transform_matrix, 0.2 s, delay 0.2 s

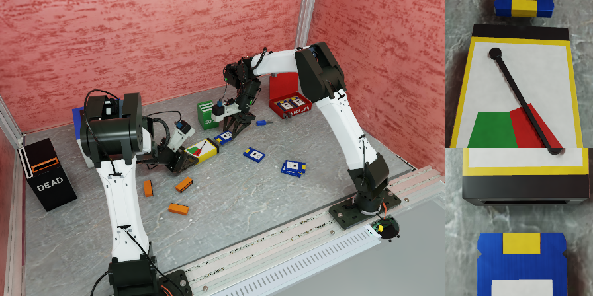R 419 -96 34, -13 48 -87, 97 25 -1, 42. L 380 66 20, 21 -81 -55, -97 -25 0, 60. Camera -322 261 701, 68 -30 -67, -41 -91 -1
right matrix: -0.212 0.969 -0.127 0.419 0.844 0.247 0.477 -0.096 0.493 -0.006 -0.870 0.034; gripper: 0.042
left matrix: 0.136 -0.968 0.210 0.380 -0.534 -0.250 -0.807 0.066 0.834 -0.003 -0.551 0.020; gripper: 0.060

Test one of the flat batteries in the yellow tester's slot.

right matrix: -0.216 0.969 -0.119 0.422 0.851 0.246 0.464 -0.100 0.479 -0.001 -0.878 0.033; gripper: 0.035
left matrix: 0.136 -0.968 0.211 0.380 -0.534 -0.251 -0.807 0.066 0.834 -0.003 -0.551 0.020; gripper: 0.051
